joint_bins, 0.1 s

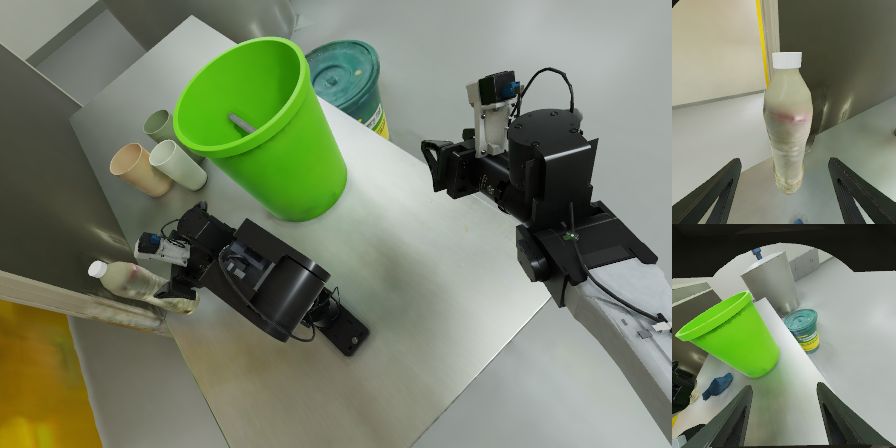R joints 54 115 100 -1 -17 16, 320 214 283, 30 92 -26, 86 -38 -35, 69. L joints 97 63 12 43 -48 -4, -160 579 172, -82 57 -10, 57 82 -3, 91. Camera 52 1 707, 14 53 -84, 65 -69 -32

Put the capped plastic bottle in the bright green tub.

128 128 128 128 128 128 193 137 141 134 138 136 129 255
